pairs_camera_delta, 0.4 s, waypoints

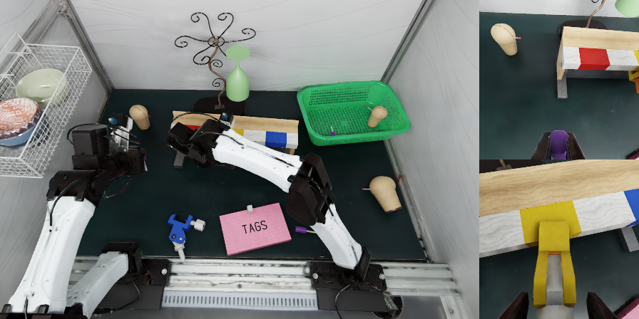R -41 -24 834, 23 -8 97, 95 25 -20, 56. L -273 -17 753, 19 -27 94, 98 4 -18, 15. Camera 861, 0 -54 -84

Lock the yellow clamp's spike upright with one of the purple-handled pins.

R: position x=+2 y=-9 z=+9 rotation rx=+1.2 ry=-1.5 rz=+0.3 grip=+1 | L: grip=-15
